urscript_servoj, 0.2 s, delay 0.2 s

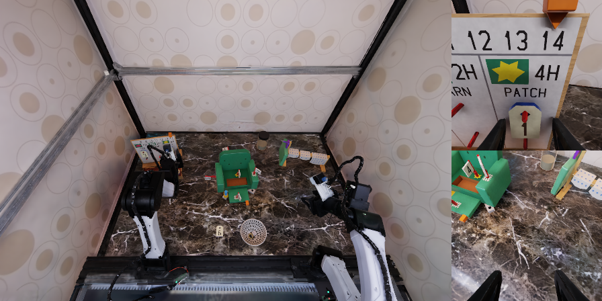R joints -17 42 41 -50 -30 -33, 222 -281 177, 66 34 -67, 47 -88 1, 55. L joints -2 114 42 65 -12 -2, 496 331 120, 98 19 -11, 19 -98 0, 51. Camera -123 63 884, 64 -1 -77, -1 -100 1
servoj([-0.2901, 0.7317, 0.7164, -0.8732, -0.5168, -0.5792]) # right
rq_move(108) # right
servoj([-0.0299, 1.9841, 0.7342, 1.1326, -0.2039, -0.0264]) # left
rq_move(118) # left

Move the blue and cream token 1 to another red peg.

servoj([-0.0160, 1.9819, 0.7384, 1.1162, -0.1722, -0.0306]) # left
rq_move(230) # left
